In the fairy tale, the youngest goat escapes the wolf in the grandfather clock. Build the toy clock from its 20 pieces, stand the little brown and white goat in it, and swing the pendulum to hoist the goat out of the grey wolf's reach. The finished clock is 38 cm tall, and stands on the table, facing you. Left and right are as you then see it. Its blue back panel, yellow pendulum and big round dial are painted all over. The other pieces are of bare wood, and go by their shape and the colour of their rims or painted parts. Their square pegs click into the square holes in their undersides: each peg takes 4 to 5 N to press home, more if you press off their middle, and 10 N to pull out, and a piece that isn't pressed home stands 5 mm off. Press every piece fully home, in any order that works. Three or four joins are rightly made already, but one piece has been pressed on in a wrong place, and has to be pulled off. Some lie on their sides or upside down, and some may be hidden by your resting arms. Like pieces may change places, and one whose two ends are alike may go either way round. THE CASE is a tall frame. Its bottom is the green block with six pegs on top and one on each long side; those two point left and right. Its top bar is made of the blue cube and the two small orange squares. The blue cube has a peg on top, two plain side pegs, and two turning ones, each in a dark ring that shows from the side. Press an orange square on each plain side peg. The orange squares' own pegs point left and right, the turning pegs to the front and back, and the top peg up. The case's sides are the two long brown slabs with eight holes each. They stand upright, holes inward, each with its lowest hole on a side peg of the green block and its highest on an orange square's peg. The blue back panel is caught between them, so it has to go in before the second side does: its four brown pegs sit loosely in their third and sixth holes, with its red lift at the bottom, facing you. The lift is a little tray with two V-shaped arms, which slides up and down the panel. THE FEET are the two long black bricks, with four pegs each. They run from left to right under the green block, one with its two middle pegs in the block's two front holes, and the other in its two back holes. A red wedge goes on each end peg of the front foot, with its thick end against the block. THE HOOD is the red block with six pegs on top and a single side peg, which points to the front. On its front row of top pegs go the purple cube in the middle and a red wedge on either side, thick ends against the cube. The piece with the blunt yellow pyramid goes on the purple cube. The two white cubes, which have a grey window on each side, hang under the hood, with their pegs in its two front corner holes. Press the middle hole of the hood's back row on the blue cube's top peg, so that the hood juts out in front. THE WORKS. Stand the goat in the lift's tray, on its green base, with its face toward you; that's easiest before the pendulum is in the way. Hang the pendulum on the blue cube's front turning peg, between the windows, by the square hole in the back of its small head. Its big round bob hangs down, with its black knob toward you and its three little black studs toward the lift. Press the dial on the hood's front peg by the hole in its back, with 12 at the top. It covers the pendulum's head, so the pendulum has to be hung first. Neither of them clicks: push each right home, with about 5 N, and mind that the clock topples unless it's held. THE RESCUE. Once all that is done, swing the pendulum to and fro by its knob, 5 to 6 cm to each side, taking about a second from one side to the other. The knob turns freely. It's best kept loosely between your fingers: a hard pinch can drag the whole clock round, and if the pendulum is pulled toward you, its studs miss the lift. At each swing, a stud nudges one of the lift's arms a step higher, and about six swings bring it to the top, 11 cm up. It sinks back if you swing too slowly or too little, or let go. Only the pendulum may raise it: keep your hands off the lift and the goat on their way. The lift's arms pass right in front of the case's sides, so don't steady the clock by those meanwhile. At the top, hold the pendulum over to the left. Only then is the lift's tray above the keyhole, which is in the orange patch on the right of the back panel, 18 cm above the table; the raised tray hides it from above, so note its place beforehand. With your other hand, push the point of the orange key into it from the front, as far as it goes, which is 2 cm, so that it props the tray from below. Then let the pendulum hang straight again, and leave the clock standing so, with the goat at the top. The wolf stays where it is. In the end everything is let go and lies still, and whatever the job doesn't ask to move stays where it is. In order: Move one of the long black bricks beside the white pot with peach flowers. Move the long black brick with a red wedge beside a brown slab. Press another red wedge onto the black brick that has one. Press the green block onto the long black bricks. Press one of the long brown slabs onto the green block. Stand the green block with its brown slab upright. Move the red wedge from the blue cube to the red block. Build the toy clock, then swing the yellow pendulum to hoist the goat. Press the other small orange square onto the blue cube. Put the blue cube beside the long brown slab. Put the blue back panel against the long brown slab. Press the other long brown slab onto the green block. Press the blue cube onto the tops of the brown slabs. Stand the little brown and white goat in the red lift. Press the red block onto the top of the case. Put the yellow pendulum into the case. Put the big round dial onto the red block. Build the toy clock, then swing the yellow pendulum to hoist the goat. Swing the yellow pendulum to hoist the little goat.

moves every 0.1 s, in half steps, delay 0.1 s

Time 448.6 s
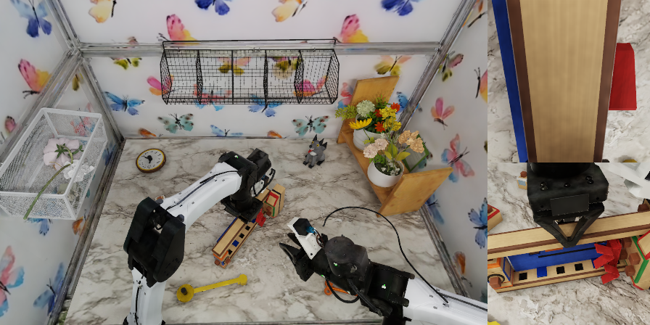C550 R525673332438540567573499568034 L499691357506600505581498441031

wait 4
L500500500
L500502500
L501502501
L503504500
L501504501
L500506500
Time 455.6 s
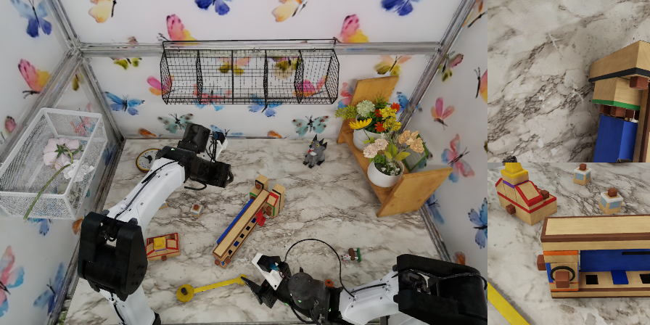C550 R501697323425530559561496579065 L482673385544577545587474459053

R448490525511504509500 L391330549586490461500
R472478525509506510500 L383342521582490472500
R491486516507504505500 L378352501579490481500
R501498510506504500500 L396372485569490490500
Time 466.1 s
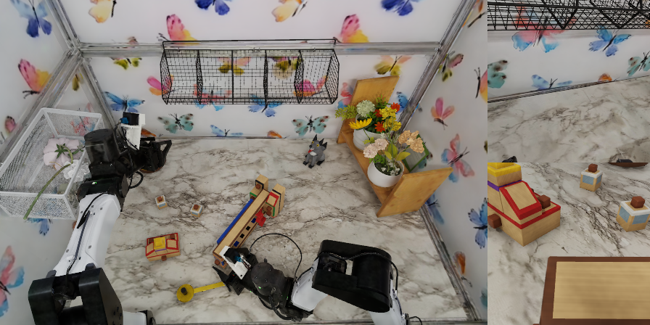C550 R482706334425526561561493579065 L442642390542527587591480463053

R499494499
R497494500
R499494499
R497494500
R499496501
R499496501
R500496500
R500496500
hold
R499496501
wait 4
R500498500500500500462
R500498500500500500462
R500498500500500500480
R500500500500500500486
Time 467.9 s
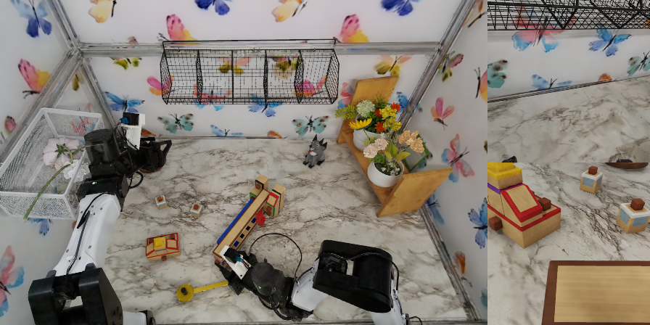C550 R482706334425526561562493579043 L442642390542527587591480463053

R500500500500500500486
R500498500500500500486
R500500500
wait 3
R503478503494500505490
R507456505487500509490
R511422512478500517490
R509398513470498524490
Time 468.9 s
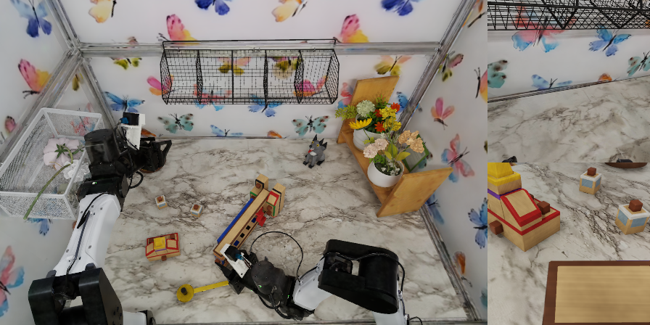C550 R483703334425527560562498578043 L442642390542527587591480463053

R510388518467498526490
R509386519466496528490
R506388522466496528490
R504388523466496528490
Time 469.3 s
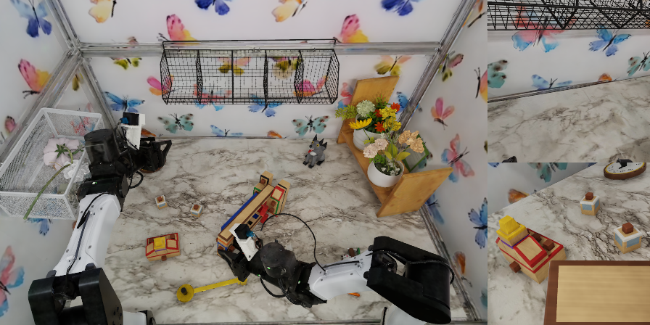C550 R486687337421527556561520577043 L442642390542527587591480463053

R506390522467496529490
R507392520467496529490
R507394520467496532490
R509394522467494532490
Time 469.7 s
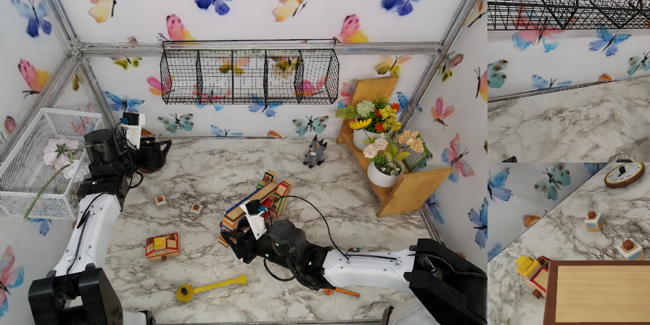C550 R489674342419527552559542569043 L442642390542527587591480463053

R510396520467494535490
R510398518467492535490
R509402516465492536490
R508406515465490536490
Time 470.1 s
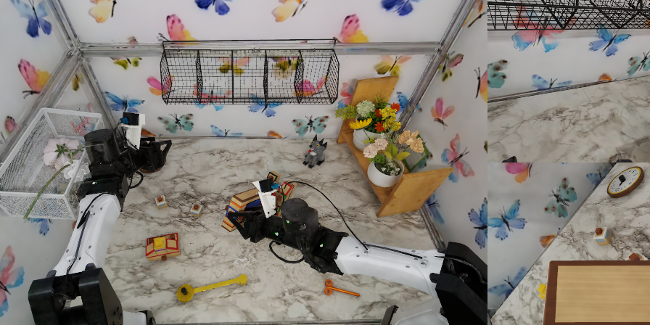C550 R493663348417525550554561558043 L442642390542527587591480463053

R508410512464488538490
R508414512464488538490
R505418509462486539490
R504422507462484539490
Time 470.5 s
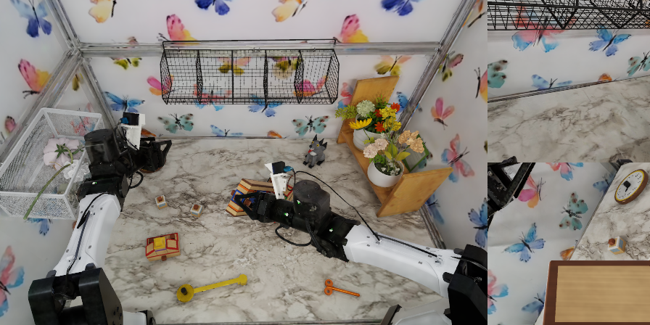C550 R497654353415521549545577545043 L442642390542527587591480463053

R504432507464484540490
R502440509462484539490
R501446510461484540490
R498450510461482540490
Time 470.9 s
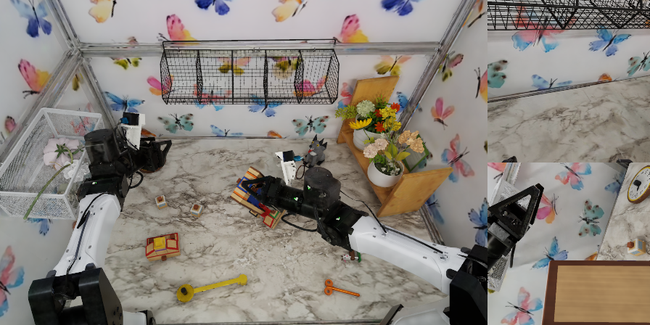C550 R501649358413517547533589530043 L442642390542527587591480463053

R495454510462482542490
R496456514462484542490
R498462515464488540490
R499466517468492539490
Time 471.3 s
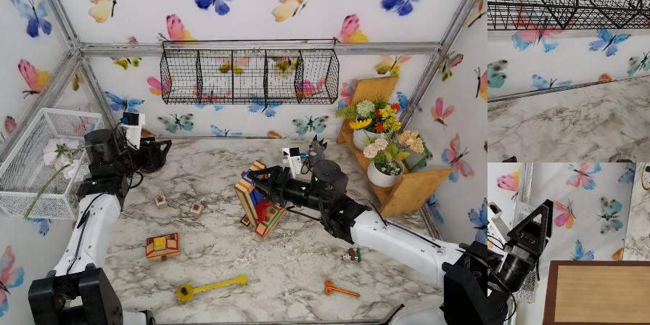C550 R504647362411512543518598511043 L442642390542527587591480463053

R489468518481506533490
R483470520494520527490
R480464526504534520490
R480460531509542516490
